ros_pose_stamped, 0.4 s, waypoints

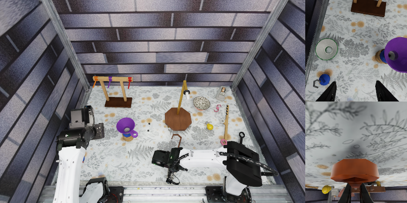R 171 -66 39, 47 -17 -87, 36 93 1, 14. L 239 334 229, 56 8 -82, 13 -99 0, 61. Camera -120 59 893, 63 0 -78, 0 -100 0
right_pose: {position: {x: 0.1710, y: -0.0656, z: 0.0394}, orientation: {x: 0.178, y: 0.949, z: -0.043, w: 0.256}}
right_gripper: {position: 0.0144}
left_pose: {position: {x: 0.2386, y: 0.3344, z: 0.2288}, orientation: {x: -0.952, y: -0.063, z: -0.298, w: 0.022}}
left_gripper: {position: 0.0605}

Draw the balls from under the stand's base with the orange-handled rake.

right_pose: {position: {x: 0.1783, y: -0.0632, z: 0.0227}, orientation: {x: 0.175, y: 0.949, z: -0.048, w: 0.259}}
right_gripper: {position: 0.0000}
left_pose: {position: {x: 0.2386, y: 0.3342, z: 0.2289}, orientation: {x: -0.952, y: -0.063, z: -0.298, w: 0.022}}
left_gripper: {position: 0.0614}
